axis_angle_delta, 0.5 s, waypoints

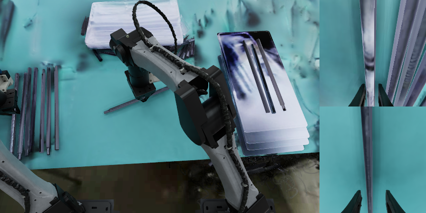R 365 51 42, -3 0 -100, -91 -42 3, 37. L 314 480 13, 0 0 -100, 20 -98 0, 21. Camera 3 -1 709, 43 -1 -90, 0 -100 1

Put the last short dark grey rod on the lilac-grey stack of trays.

right position: 0.6 0.3 -3.0; rotation: 0.57 -0.82 0.04 1.4; gripper: 3.8
left position: -0.9 -0.7 6.5; rotation: 0.72 -0.62 -0.30 0.1; gripper: 5.5
